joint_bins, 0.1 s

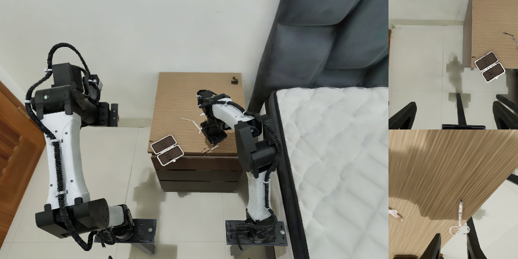R joints 23 116 86 -61 0 82, 348 -82 532, 0 1 -100, -86 -52 -1, 31. L joints 14 76 98 -84 5 11, 270 280 793, 47 2 -88, 3 -100 0, 94. Camera -157 -20 1374, 56 1 -83, 2 -100 0

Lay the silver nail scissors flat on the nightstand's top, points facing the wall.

128 128 128 128 128 128 84 128 128 128 128 128 128 255
